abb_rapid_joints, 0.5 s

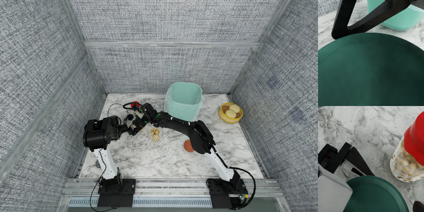R joints 51 140 118 -17 -6 -4, 396 222 112, 40 67 -63, 86 -51 0, 92. L joints 10 114 40 35 61 35, 392 227 56, 52 -79 -31, -83 -55 1, 84. Camera -121 71 876, 64 0 -77, 0 -100 0
T_ROB_R: MoveAbsJ [51.5,139.7,117.5,-16.5,-5.9,-4.5], vmax, fine, tool0;
T_ROB_R: g_MoveTo 92.5;
T_ROB_L: MoveAbsJ [10.1,113.7,39.6,35.0,60.8,35.0], vmax, fine, tool0;
T_ROB_L: g_MoveTo 83.7;

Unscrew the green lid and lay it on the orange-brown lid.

T_ROB_R: MoveAbsJ [51.5,140.0,118.4,-17.8,-5.4,-4.3], vmax, fine, tool0;
T_ROB_R: g_MoveTo 60.1;
T_ROB_L: MoveAbsJ [10.2,113.7,39.6,34.9,60.9,35.0], vmax, fine, tool0;
T_ROB_L: g_MoveTo 59.9;
